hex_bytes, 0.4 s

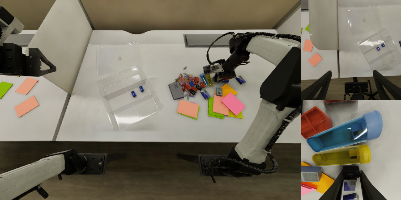R 388 540 381, 0 100 1, 3 -1 100, 37. L -340 257 222, 3 89 46, 100 -1 -4, 94. Camera 554, -1 91 41, 100 1 0

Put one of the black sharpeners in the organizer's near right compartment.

7F97F85976B47D6801C08800800800800800800000
